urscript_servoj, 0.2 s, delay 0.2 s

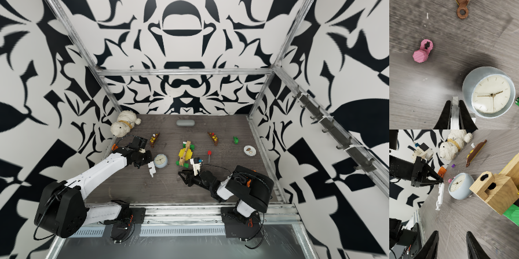R joints 53 97 13 70 -8 45, 199 8 86, 45 86 -23, 52 -47 -71, 34. L joints -17 79 50 -39 -3 -35, 283 229 80, 33 -4 -94, 31 -94 14, 8. Camera -54 -57 801, 63 -1 -78, -1 -100 1
servoj([0.9309, 1.6858, 0.2194, 1.2301, -0.1422, 0.7841]) # right
rq_move(159) # right
servoj([-0.2984, 1.3835, 0.8678, -0.6758, -0.0582, -0.6105]) # left
rq_move(232) # left

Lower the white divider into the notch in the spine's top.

rq_move(158) # right
servoj([-0.4739, 1.2888, 0.7157, -0.3564, 0.0310, -1.0049]) # left
rq_move(255) # left
